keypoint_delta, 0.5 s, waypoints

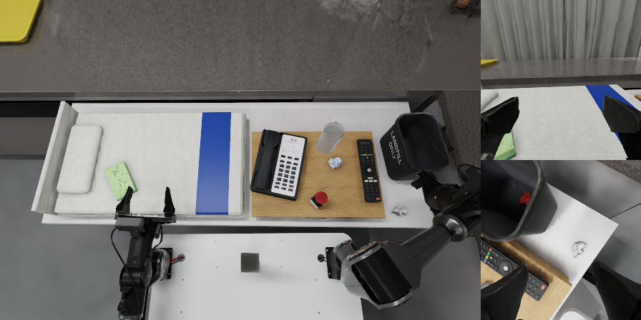R 485 758 157, 16 95 29, 54 16 -83, 76. L -291 742 174, 3 -3 100, 100 4 -3, 99. Camera 933, -4 94 33, 100 4 0

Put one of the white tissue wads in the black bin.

R512607508527528452445495411
